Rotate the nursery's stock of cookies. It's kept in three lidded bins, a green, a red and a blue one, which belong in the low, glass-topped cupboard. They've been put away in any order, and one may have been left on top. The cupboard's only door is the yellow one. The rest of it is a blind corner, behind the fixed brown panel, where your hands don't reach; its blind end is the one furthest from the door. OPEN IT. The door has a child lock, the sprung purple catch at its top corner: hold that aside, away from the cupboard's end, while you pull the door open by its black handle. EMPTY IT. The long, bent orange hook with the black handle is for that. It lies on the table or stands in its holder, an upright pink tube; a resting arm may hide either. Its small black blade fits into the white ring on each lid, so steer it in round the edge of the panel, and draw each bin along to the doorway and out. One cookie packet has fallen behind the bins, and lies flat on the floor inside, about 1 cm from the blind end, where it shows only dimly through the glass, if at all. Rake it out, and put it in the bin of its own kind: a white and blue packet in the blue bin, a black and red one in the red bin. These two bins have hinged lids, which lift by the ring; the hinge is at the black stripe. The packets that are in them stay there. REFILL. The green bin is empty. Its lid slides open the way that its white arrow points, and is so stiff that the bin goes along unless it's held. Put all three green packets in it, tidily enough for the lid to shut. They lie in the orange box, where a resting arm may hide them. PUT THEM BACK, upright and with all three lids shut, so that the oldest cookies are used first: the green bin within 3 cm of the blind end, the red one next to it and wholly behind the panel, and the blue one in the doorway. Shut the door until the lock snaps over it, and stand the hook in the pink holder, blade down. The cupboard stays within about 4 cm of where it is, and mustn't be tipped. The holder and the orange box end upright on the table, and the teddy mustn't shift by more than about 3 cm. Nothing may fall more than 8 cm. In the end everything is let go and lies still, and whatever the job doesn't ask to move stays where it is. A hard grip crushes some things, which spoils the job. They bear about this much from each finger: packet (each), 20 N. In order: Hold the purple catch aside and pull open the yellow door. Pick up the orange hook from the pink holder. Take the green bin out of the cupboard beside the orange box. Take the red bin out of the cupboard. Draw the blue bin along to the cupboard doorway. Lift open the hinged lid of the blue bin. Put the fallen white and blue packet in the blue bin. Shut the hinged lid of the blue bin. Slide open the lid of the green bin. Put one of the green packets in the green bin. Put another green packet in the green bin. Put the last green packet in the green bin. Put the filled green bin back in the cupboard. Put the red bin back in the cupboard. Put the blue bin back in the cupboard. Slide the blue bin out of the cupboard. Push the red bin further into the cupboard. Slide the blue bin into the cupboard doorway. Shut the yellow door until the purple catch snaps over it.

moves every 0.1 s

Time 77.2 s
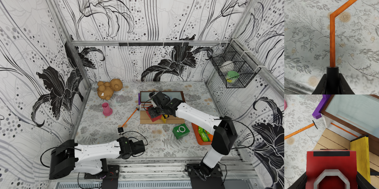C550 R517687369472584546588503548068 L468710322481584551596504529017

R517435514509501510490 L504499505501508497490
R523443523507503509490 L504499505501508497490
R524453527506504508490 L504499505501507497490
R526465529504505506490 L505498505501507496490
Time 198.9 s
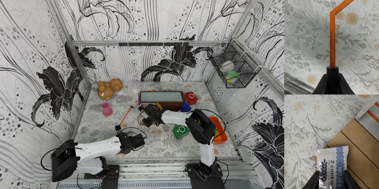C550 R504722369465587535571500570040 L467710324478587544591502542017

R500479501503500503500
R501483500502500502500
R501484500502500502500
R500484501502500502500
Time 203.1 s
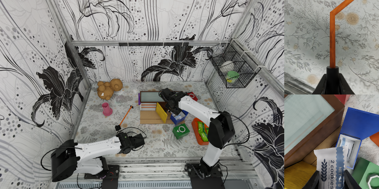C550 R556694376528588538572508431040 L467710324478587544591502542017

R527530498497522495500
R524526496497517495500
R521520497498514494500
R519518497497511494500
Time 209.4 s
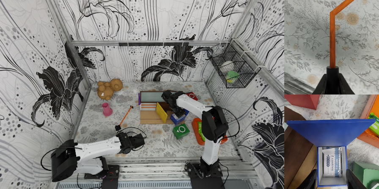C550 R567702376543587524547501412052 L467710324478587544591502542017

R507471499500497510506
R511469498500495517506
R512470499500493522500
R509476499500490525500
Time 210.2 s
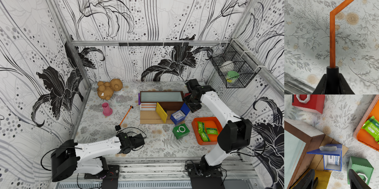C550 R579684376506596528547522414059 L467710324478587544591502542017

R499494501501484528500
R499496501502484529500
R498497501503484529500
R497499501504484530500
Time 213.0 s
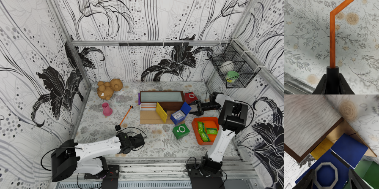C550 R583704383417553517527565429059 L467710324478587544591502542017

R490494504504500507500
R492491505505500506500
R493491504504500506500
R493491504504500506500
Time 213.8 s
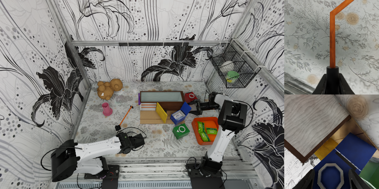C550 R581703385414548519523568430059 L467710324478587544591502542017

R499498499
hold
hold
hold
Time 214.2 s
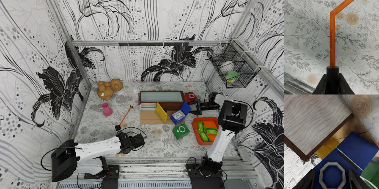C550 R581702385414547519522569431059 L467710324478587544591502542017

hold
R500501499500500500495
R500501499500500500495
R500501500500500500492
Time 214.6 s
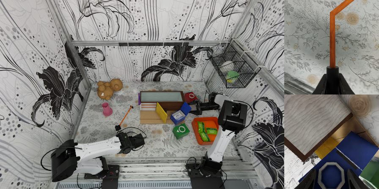C550 R581702384414547519522569431054 L467710324478587544591502542017

R501500501500500499492
R501500501500500499492
R501500501500500499492
R501500501500500499492
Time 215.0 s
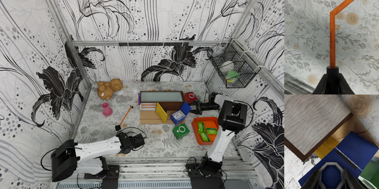C550 R581702384414547519522569431042 L467710324478587544591502542017

R501500501500500499492
R501500501500500499492
R501500501500500499495
R501500501500500499495
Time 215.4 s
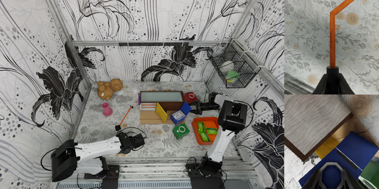C550 R581702384414547519522569431041 L467710324478587544591502542017

R502502503502500496506
R502503504504501492500
R501503505507501486500
R500503504510502482500
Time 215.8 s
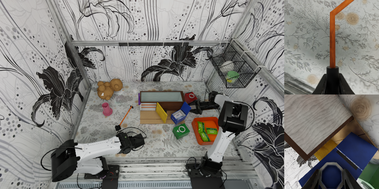C550 R581702385418553521528570434041 L467710324478587544591502542017

R498503502511502479500
R498503502512502479500
R498503503512503478500
R499504503512503478500
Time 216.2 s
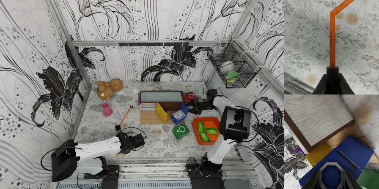C550 R578701383430566528544570444041 L467710324478587544591502542017

R499505504512504478500
R500505504512504478500
R500506504512504478500
R500505504513505478500
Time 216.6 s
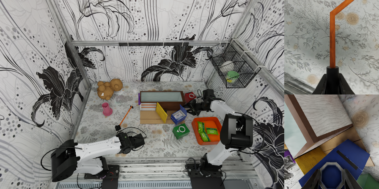C550 R576701382446576536559565452041 L467710324478587544591502542017

R501505505513505478500
R501504505514505478500
R502504506514505478500
R502504506515505478500
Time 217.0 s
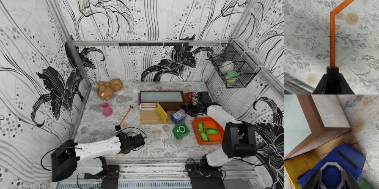C550 R573701380462580546572557460041 L467710324478587544591502542017

R503504507515506478500
R503503507515506478500
R503503507515506478500
R504502508516506478500
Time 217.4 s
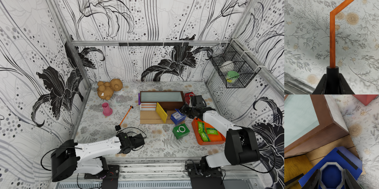C550 R571702379479580556583545467041 L467710324478587544591502542017

R504502508517506478500
R504501508517506478500
R504500508517506478500
R504500508518506478500
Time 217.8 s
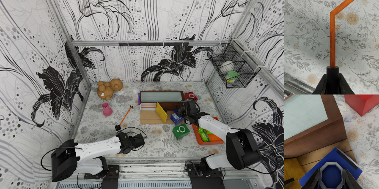C550 R569704378496575566591530472041 L467710324478587544591502542017

R504500507518505479500
R503499507518505479500
R503500507517505480500
R503501507516505481500
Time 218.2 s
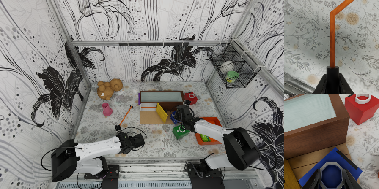C550 R567705377507567574596517476041 L467710324478587544591502542017

R505504507513505484500
R504504505512504486500
R504504504509504490500
R503505502506503492500
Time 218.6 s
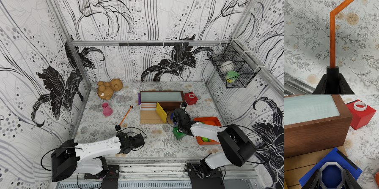C550 R567708377516558580597504477041 L467710324478587544591502542017

R504504503504503495500
R504503503504503497500
R504503503504503498515
R504503503503503498515
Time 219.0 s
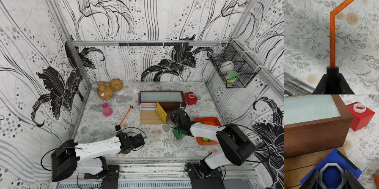C550 R567707377517557581597503477051 L467710324478587544591502542017

R504503502503503498510
R504505501502503498500
R504505501501502498500
R503503500
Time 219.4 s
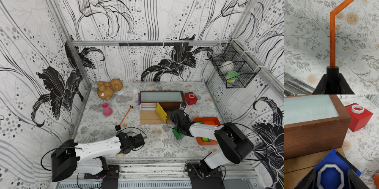C550 R567708377520555581597502475056 L467710324478587544591502542017

R503499496499501499500
R504498491498502498500
R500487488499501500500
R496474486501500501500
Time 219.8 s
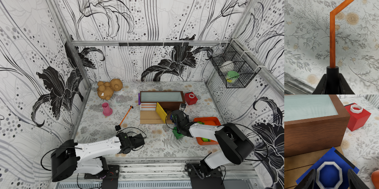C550 R567707375521555581597499475056 L467710324478587544591502542017

R497475490
R499483495
R501493499
R500495500
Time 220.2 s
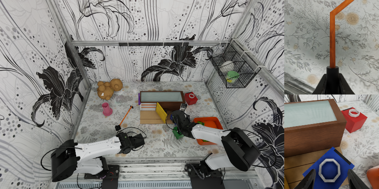C550 R567703373521554582597500476056 L467710324478587544591502542017

R499494501
R498493501
R498493502
R499495501
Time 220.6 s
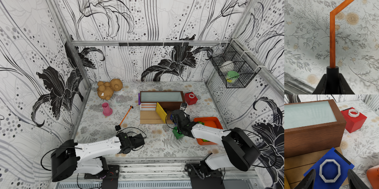C550 R567703374521555581597500475056 L467710324478587544591502542017

R499496500
R500498500
hold
hold
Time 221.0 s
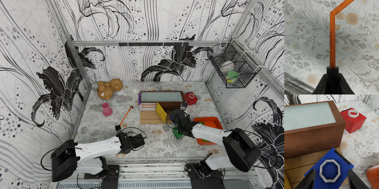C550 R567702374521554581597501475056 L467710324478587544591502542017

hold
R499498499499497500507
R498497498498495499507
R497494494496488496521
R497493491493483493517
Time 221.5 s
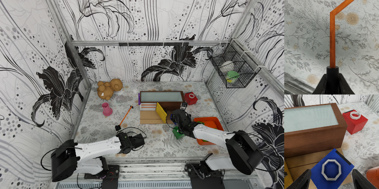C550 R566699373516554582598501480075 L467710324478587544591502542017

R496493488491478492517
R497495487489475490509
R496498486488473489505
R495499486488471489500
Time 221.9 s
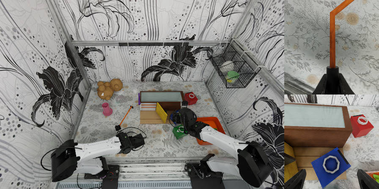C550 R565695370503559581600494501088 L467710324478587544591502542017

R494498486488470491500
R493497486489469492500
R492498485489468493500
R491499484490467494500
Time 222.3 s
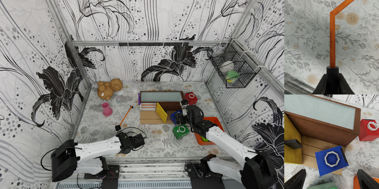C550 R566691367490565575597489523088 L467710324478587544591502542017

R491500483491467495500
R491500482492467496500
R489500482493466498500
R489500481493466499500
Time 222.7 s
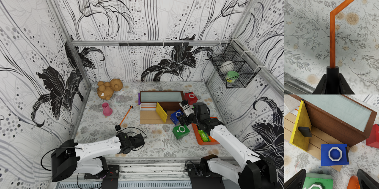C550 R566690364472571564585488550088 L467710324478587544591502542017

R488501480494465500500
R488503479494465500500
R488507478494465500500
R488508478495465500500
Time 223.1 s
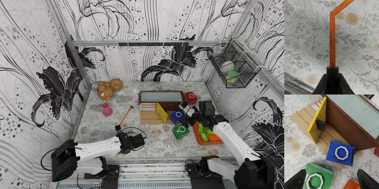C550 R566688360459574553570489570088 L467710324478587544591502542017

R488509477496465500500
R488508476496465501500
R489509476496466500500
R491510476496467500500
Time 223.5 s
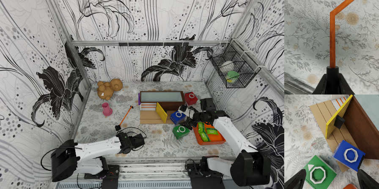C550 R564690355447577535543489590088 L467710324478587544591502542017

R492512477496467499500
R494513477496468499500
R496514478495469498500
R498514479495470497500
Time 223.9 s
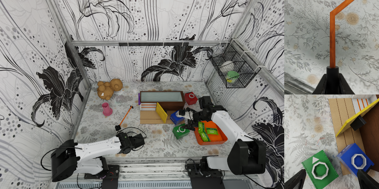C550 R564693352444581518515488598088 L467710324478587544591502542017

R500515480494470496500
R502517481494471495500
R504518482493472493500
R506520482492473491500
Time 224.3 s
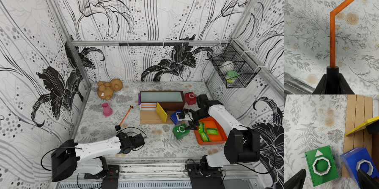C550 R565697351449586503488489599088 L467710324478587544591502542017

R508520483491473490500
R508520483490473489500
R506515483490480492500 L503499496499503501490
R504510483491487496500 L505499492497506502490
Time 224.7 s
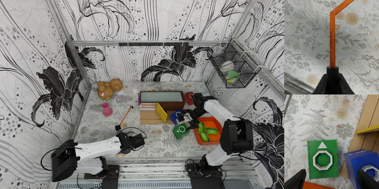C550 R567702351459591491466494594088 L467710324478587544591502542017

R502506482492493499500 L511495487496512502490
R500504483492496501500 L518491482495518503490
R499504485492497501500 L519486486496520502490
R498504485491498502500 L516483491497518501490
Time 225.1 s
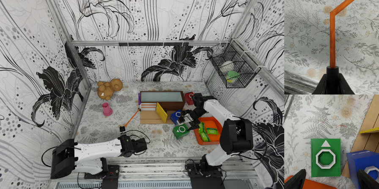C550 R568702349461592489463496593088 L472708320484588545596504526017

R498504487492499502500 L512482495497517500490
R498503490494499502500 L511481496498517500490
R498501494496500502500 L511479500500517499490
R498500496 L511478504501518499490
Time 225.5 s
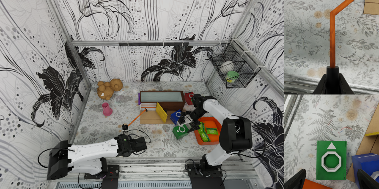C550 R568703347461591483461500592088 L475702320492588547599503512017

R498501498 L512477508502517498490
L513476510503517497490
L516479512504515496490
L520481513505515495490
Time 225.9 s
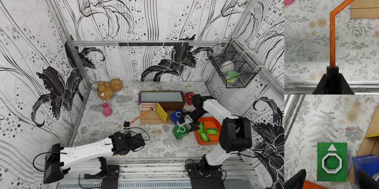C550 R568702346460590483462501592088 L476697322498587550600503499017

L525483513506516494490
L531483514508517492490
L540486513509521491490
L547490513509523491490
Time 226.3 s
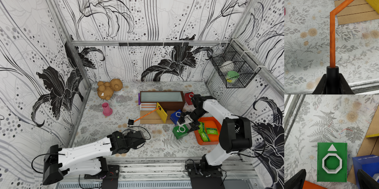C550 R568703346460590482462501592088 L483693326510583555598500482017

L539494509507519493490
L536502504504519496490
L532508500502519499490
L531510497500519499490
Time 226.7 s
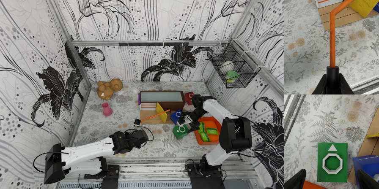C550 R568703346460590482462501592088 L490695328519581555594501466017

L525506498500514498490
L523504497499515499490
L522504496498516500490
L521505495497517501490
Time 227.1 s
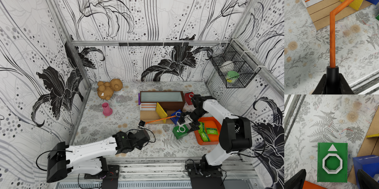C550 R568703346460590482462501592088 L494697327523583550589504454017

L519502496497513499490
L518498499496514499490
L519495501495517499490
L520495502496515498490
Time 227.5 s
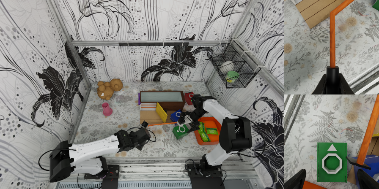C550 R568703346460590483462501592088 L496699326524587543583505444017

L520497502497513497490
L517498500499510496490
L516496501500507495490
L516494502501505494490
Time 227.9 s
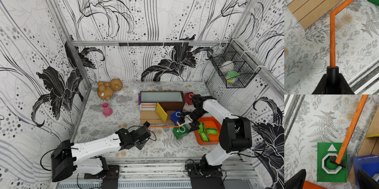C550 R568703346460590483462501592088 L497700326525589539579505438017

L515494502501504494490
L514494502501503494490
L513494502500502494490
L511495502500502495490
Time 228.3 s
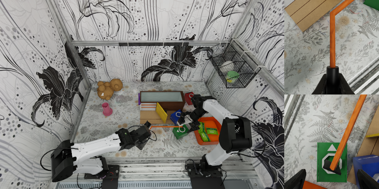C550 R568703346460590483462501592088 L499700326528588539577503437017

L508496502500501496490
L505496502
L503497501
L501498501
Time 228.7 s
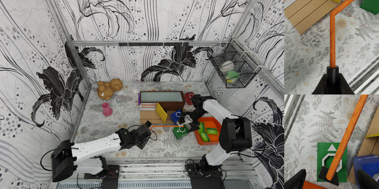C550 R568703346460590483462501592088 L500699326531587538577501436017

L501498501
hold
hold
hold
